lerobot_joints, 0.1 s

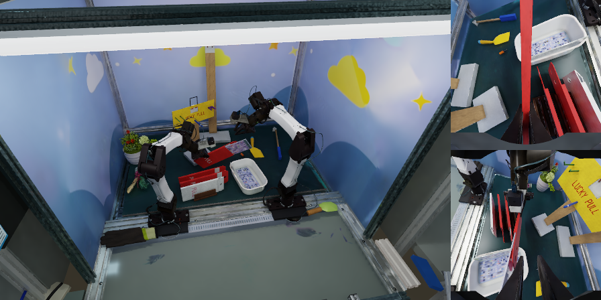R joints 24 82 95 -69 -35 -62, 255 -80 321, 19 71 -68, 96 1 28, 24. L joints -26 79 62 -43 32 63, 258 80 177, 16 -66 -73, -97 4 -24, 9. Camera -795 143 1051, 77 -12 -62, -15 -99 0
{"right_j1.pos": 23.8, "right_j2.pos": 81.7, "right_j3.pos": 94.6, "right_j4.pos": -69.3, "right_j5.pos": -35.0, "right_j6.pos": -62.4, "right_grip.pos": 25, "left_j1.pos": -25.8, "left_j2.pos": 79.4, "left_j3.pos": 62.0, "left_j4.pos": -43.2, "left_j5.pos": 31.8, "left_j6.pos": 62.9, "left_grip.pos": 9}

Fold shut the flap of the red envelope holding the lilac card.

{"right_j1.pos": 19.9, "right_j2.pos": 88.4, "right_j3.pos": 99.1, "right_j4.pos": -72.5, "right_j5.pos": -41.5, "right_j6.pos": -67.7, "right_grip.pos": 29, "left_j1.pos": -24.5, "left_j2.pos": 79.8, "left_j3.pos": 57.5, "left_j4.pos": -27.9, "left_j5.pos": 43.5, "left_j6.pos": 57.7, "left_grip.pos": 0}
